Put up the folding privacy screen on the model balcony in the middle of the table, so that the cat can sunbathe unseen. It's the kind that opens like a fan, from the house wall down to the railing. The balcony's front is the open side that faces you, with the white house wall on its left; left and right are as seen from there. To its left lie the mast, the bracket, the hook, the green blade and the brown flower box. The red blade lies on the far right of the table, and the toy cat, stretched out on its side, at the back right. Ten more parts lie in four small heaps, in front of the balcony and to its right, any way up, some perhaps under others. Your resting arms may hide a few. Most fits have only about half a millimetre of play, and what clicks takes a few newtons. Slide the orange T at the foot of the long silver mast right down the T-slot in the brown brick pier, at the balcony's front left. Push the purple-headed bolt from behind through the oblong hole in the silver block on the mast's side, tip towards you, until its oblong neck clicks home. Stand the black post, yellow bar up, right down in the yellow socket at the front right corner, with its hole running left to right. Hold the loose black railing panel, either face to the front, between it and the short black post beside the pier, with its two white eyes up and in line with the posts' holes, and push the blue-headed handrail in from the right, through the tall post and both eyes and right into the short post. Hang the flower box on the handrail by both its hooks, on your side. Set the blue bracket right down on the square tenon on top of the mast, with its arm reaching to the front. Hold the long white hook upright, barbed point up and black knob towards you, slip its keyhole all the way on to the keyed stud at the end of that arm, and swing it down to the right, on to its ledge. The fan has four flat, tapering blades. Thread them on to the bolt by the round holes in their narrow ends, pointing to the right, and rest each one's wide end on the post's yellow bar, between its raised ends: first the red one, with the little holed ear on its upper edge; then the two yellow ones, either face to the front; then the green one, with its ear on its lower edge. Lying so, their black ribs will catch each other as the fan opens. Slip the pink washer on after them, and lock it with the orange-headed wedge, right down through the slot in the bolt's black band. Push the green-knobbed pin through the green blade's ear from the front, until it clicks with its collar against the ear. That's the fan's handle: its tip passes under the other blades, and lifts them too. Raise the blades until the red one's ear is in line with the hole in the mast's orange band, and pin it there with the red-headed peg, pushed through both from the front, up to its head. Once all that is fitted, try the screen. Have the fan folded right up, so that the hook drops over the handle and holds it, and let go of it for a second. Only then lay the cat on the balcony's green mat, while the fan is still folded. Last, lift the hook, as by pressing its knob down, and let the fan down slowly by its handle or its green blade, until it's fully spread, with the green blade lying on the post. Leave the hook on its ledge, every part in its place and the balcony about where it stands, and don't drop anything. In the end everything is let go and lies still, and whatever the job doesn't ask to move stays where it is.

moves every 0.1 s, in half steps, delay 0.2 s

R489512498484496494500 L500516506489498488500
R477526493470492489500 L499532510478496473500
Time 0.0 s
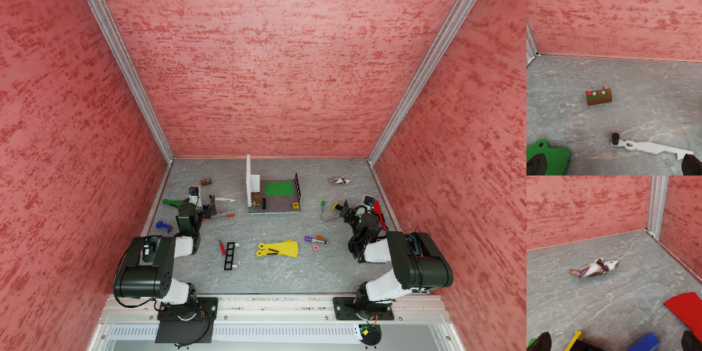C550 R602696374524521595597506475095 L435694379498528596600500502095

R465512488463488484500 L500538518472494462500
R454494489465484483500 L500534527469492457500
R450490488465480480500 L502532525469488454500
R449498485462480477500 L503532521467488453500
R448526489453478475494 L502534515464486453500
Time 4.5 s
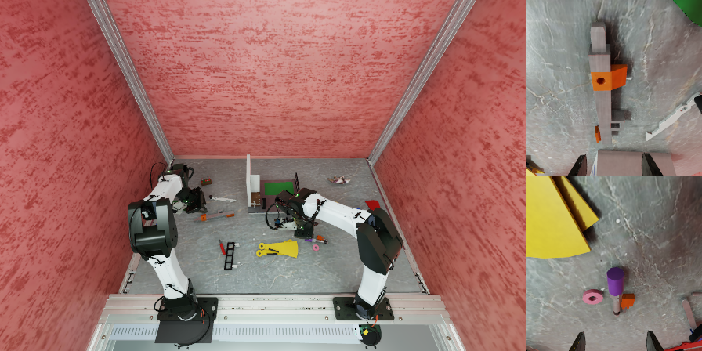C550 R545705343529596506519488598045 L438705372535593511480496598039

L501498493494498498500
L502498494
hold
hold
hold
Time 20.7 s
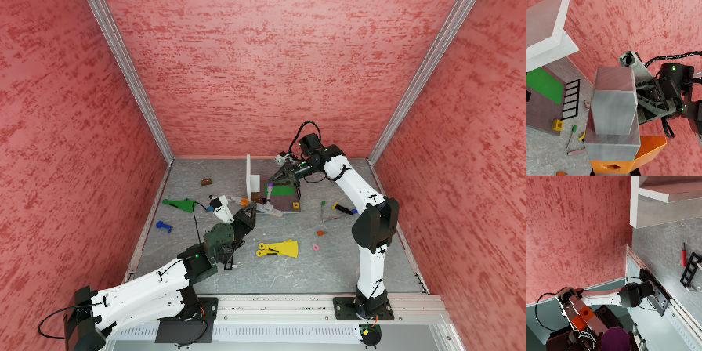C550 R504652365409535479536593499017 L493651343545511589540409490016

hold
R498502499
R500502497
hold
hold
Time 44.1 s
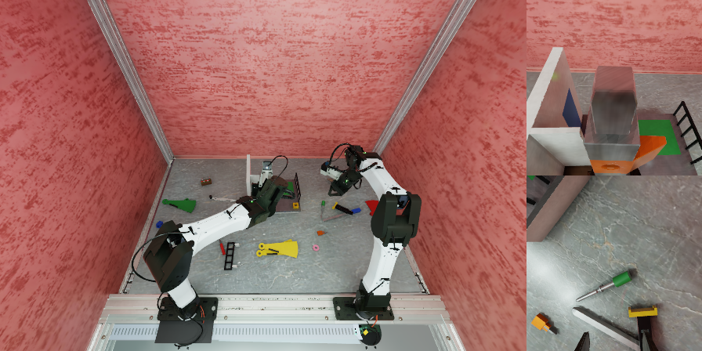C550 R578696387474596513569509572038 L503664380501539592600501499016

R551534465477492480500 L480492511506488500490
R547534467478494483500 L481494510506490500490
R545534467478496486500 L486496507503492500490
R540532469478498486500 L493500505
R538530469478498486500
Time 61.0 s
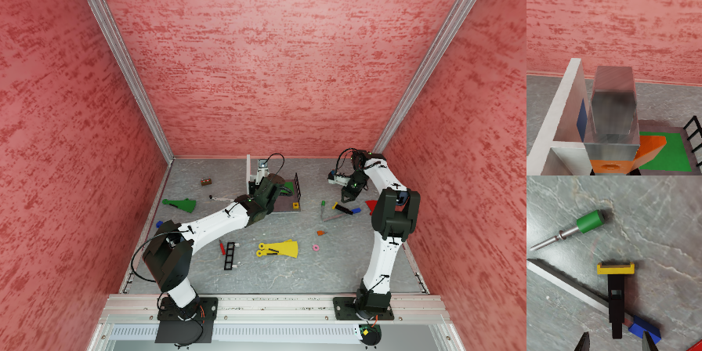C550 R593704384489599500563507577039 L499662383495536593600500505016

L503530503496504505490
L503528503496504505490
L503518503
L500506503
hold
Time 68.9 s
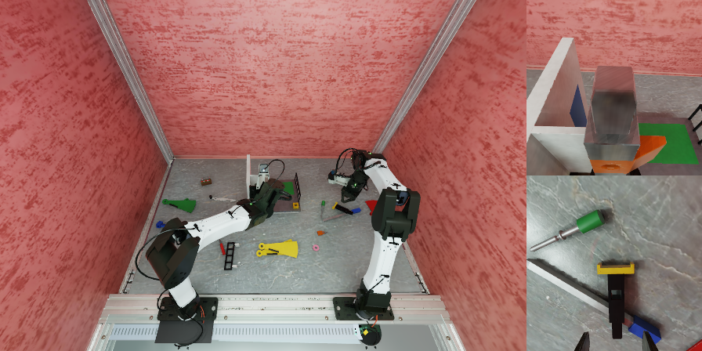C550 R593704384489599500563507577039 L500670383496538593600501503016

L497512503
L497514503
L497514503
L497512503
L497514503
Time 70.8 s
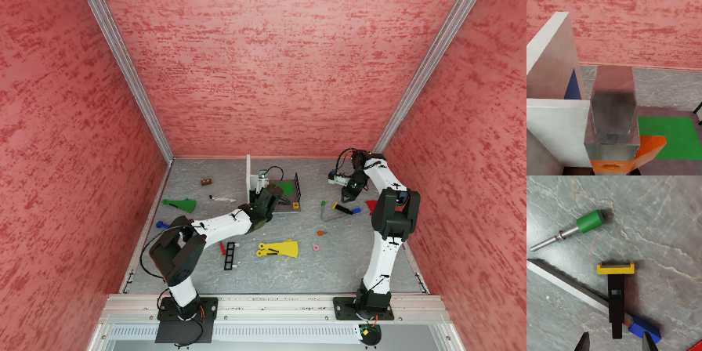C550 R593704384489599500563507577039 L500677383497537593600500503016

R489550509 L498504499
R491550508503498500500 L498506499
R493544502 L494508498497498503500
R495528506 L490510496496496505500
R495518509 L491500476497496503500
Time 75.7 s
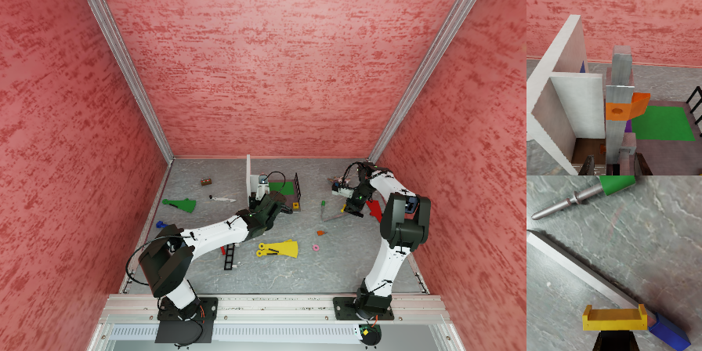C550 R597711371485599502557508582018 L500673373496537593600500504028

R512480450528486511490
R511484451530488511490
R508488454529488509490
R504500456526490507490
R501506466524492505490
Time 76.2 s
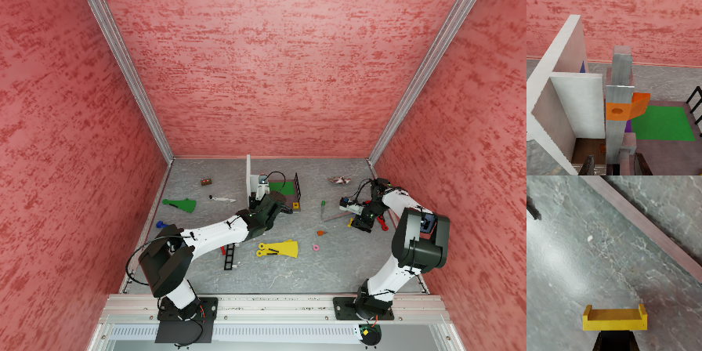C550 R600713355480598506553506584018 L500673373496537593600500504028

R498510472520494504490
R499500492519496503490
R498502509517496502490
R496504517516498503490
R492508515513498503490
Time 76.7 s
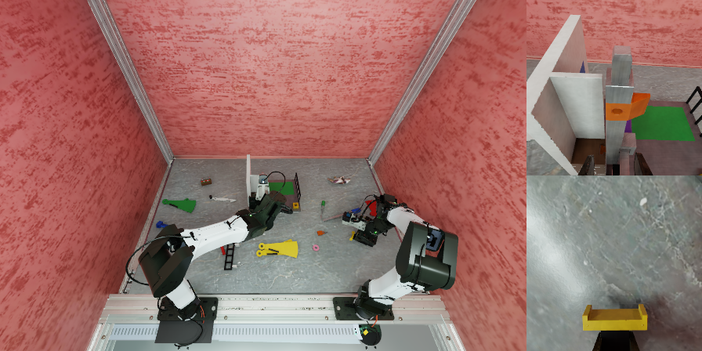C550 R600717344478597509551503586018 L500673373496537593600500504028

R492508515510498504490
R492506515507498504490
R494504516507500504490
R492506512506500505490
R489508509503498505490
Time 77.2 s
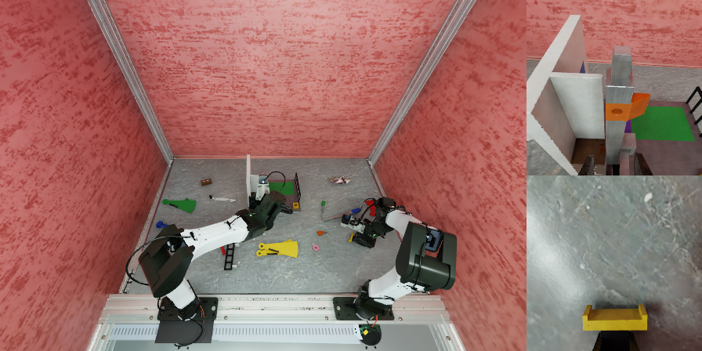C550 R600721344479597511551501586018 L500673373496537593600500504028

R489510509503498505490
R489506509503498505490
R489504509503498505490
R491504508503498505490
R489504506503498505490
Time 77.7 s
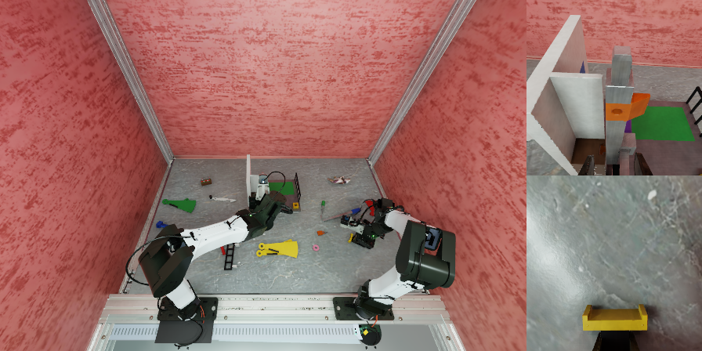C550 R599722343478597511551501586018 L500673373496537593600500504028

R489504506503498505490
R489504506503498505490
R490504505
R492504503
R492504503
R492504503502500504514
R492504503502500504512
R493504505500498503510
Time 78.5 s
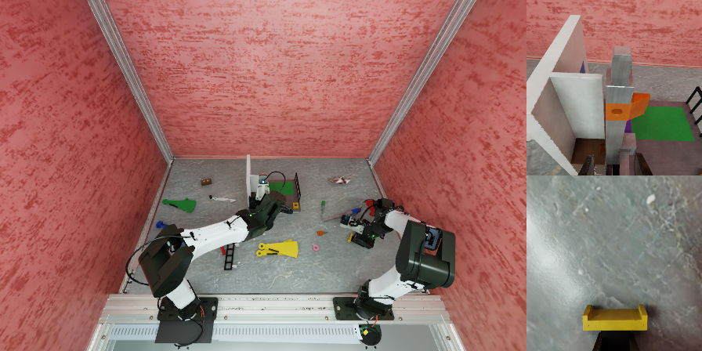C550 R599722344478597512551501586019 L500673373496537593600500504028

R496498505
R496498505
R496498505
R493498499499498504500
R491498492496498505500
R509474487493504499500
R530450481491510492500
R529438482482510484500
R525428493478506473500
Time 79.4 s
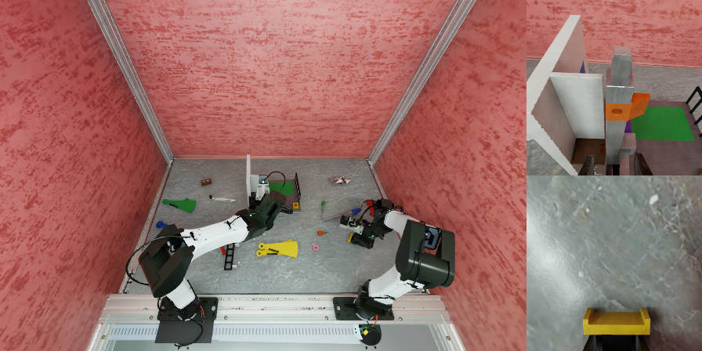C550 R599722342477597509551504586029 L500673373496537593600500504028

R514438493473504464500
R508450485469504460500
R507462480467506455507
R513466479467508453507
R513464485472506449506
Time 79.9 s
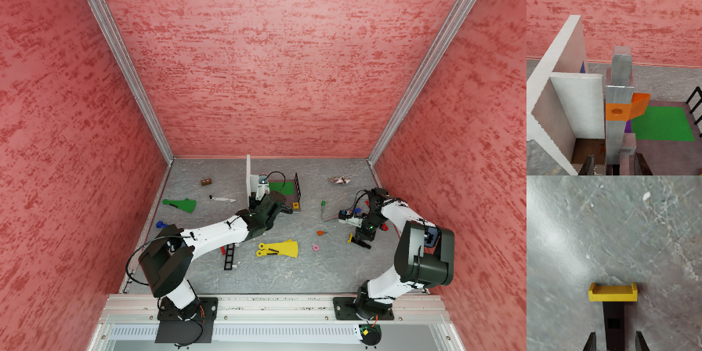C550 R599714344493600498550505586030 L500673373496537593600500504028

R515458489478506446500
R510450501487502448500
R505446512491496452500
R509454511496498465500
R517466502498502477500
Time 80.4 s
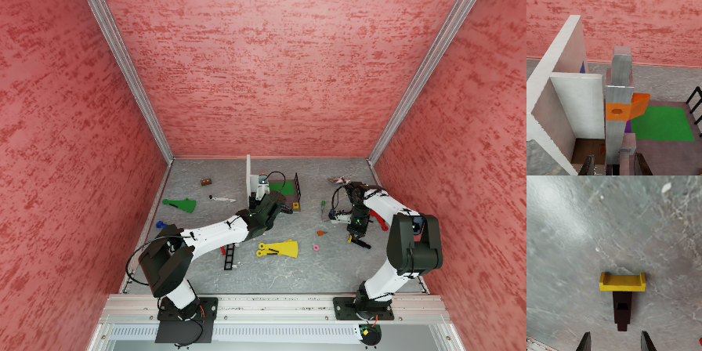C550 R596710344519597484549504587037 L500673373496537593600500504028

R522476493498506485500
R521478494499504489500
R518480497499504492500
R517480499499502492500
R511482499
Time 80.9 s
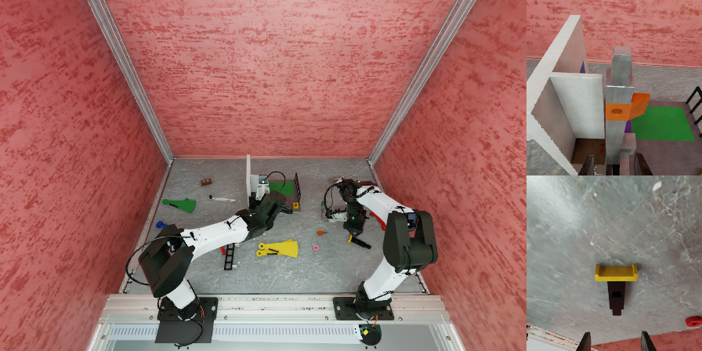C550 R596707345529594483549501587037 L500673373496537593600500504028

R508488499
R506492500
R503494500
R500496503
hold
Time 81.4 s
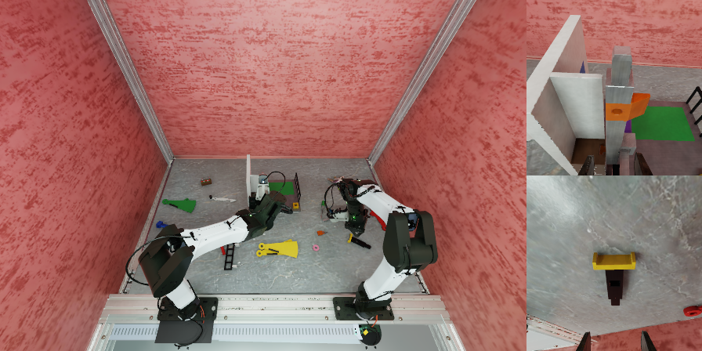C550 R598705344532593482549500587037 L500673373496537593600500504028

hold
R507528504505500504500
R512552505506500505500
R513564503506498505500
R507564498503496505500
R503558497500494506500
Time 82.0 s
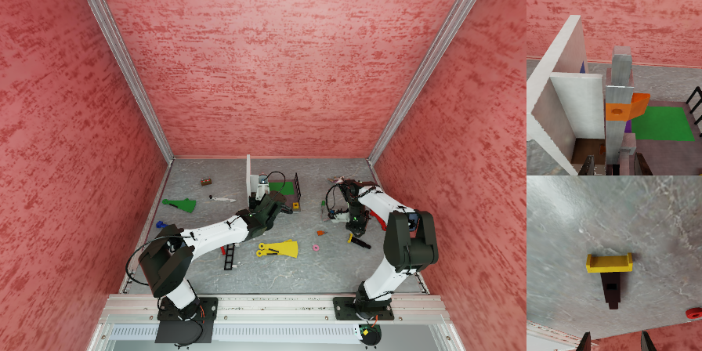C550 R600708344532593483551499586037 L500673373496537593600500504028

R501554493498496506500
R498546493496496505500
R495536496496496505500
R494526498496496505500
R494522495496496505500
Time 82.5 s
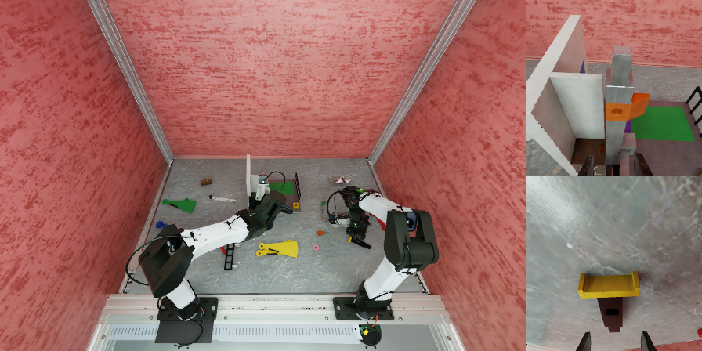C550 R601715343531594484550498586037 L500673373496537593600500504028

R494522492496496505500
R494522495496496505500
R496518499
R499518502
R502518501
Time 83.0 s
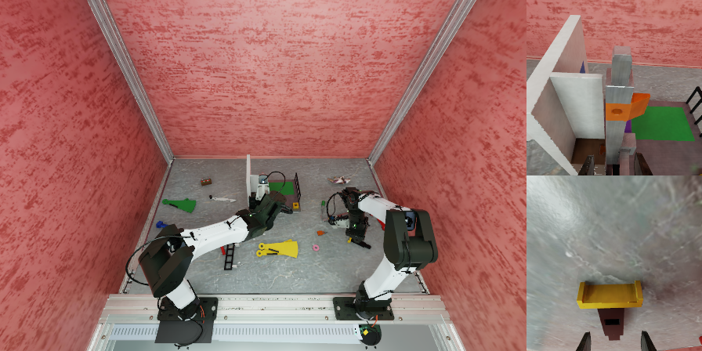C550 R601717343531594484549499587037 L500673373496537593600500504028

R502520501
R501522496
R501524493
R501524490497500500500
R500518494
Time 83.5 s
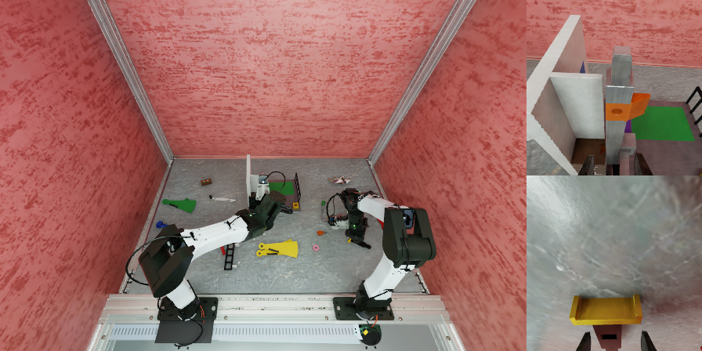C550 R602720343531594484549499587037 L500673373496537593600500504028

R500512497
R498508499
R497506497
R498506496499500502488
R497506495499500502488
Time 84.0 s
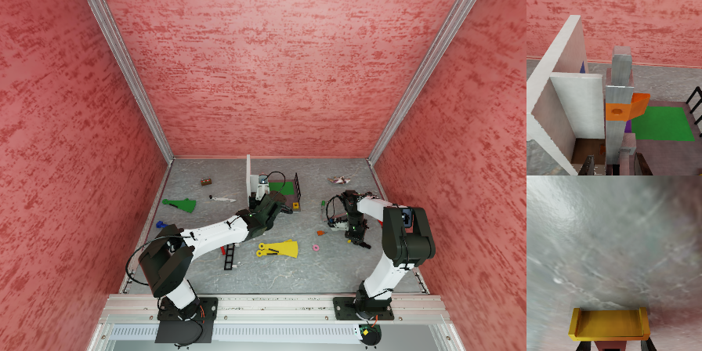C550 R602722343530594483549499587037 L500673373496537593600500504028

R498504496499500502493
R498502499
R498502499
hold
R500500500500500500475
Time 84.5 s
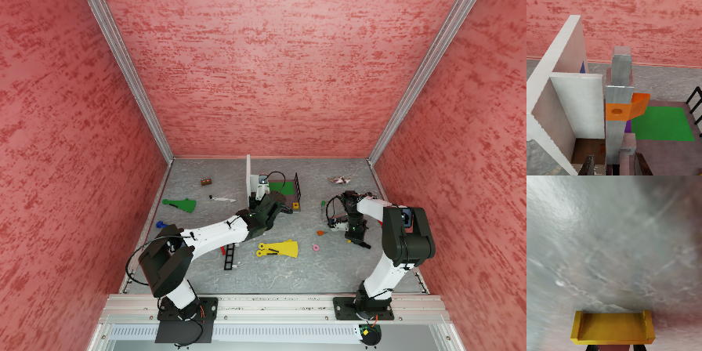C550 R602722342530594483549500587026 L500673373496537593600500504028

R500500500500500500475
R500500500500500500483
R500500500500500500483
R500500500500500500483
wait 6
R493472496498500506490
R484446494496500510490
R462422510501496520490
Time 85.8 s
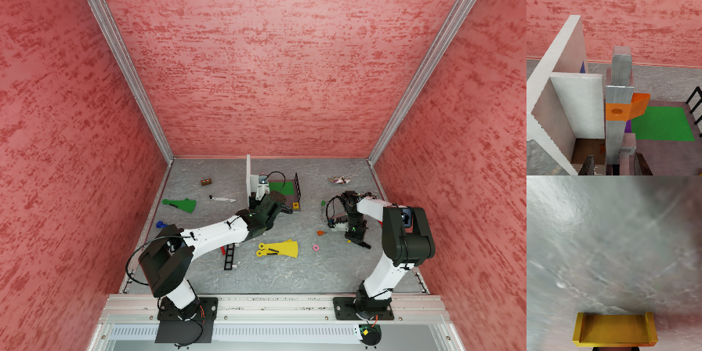C550 R602722342530594483549500587018 L500673373496537593600500504028

R445406529510492528490
R429428542514490536490
R418458545510488543490
R431482530505490536490
R427486532506490539490
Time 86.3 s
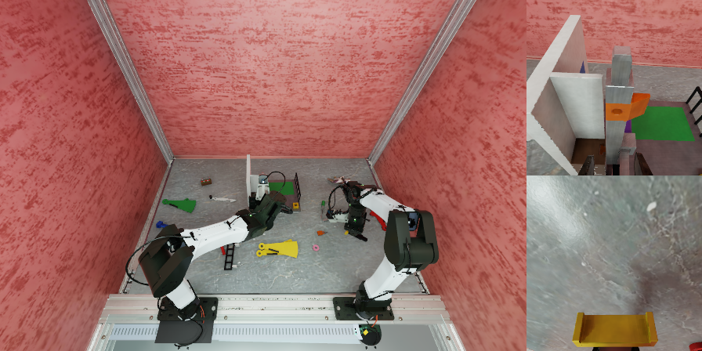C550 R595712347517598487548503588018 L500673373496537593600500504028

R419484535504490544490
R433482532507490535490
R426476536508490539490
R419472535510488543490
R430474535508490536490
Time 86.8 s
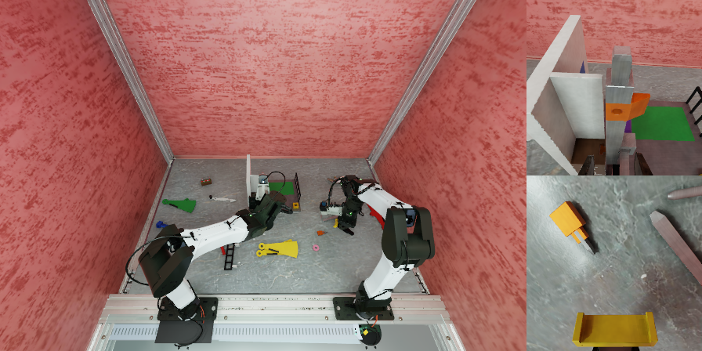C550 R584711353496599490542511590018 L500673373496537593600500504028

R427470535508488539490
R423468536510488543490
R415460540510486549490
R409456540512486553490
R406450540514484554490
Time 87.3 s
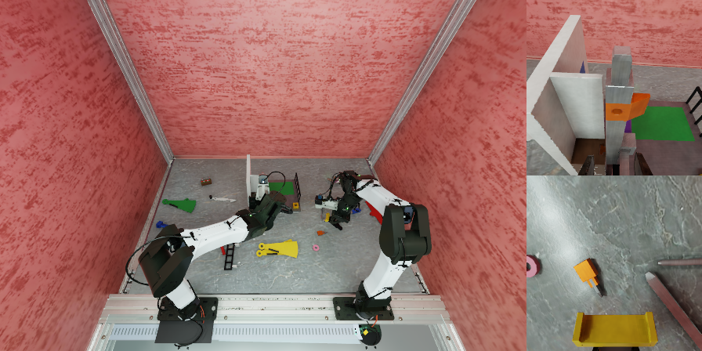C550 R573708359475597493535516592018 L500673373496537593600500504028

R408444539514484554490
R405436542517484557490
R404428541518484558490
R406422538518482561490
R406416538518482561490
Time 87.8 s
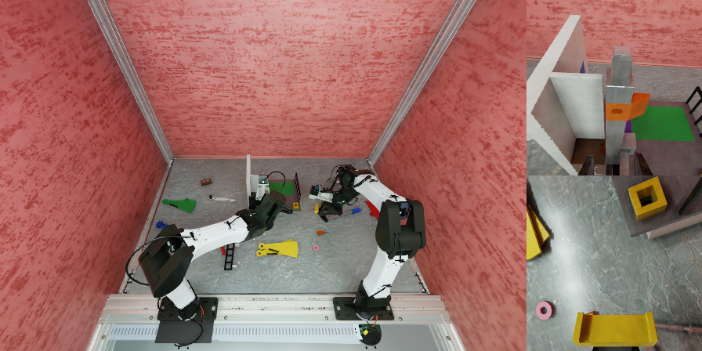C550 R560702366449586496524518595018 L500673373496537593600500504028

R410412536521480561490
R413408533521480561490
R417410531524480561490
R420412534526480562490
R427436529525480559490
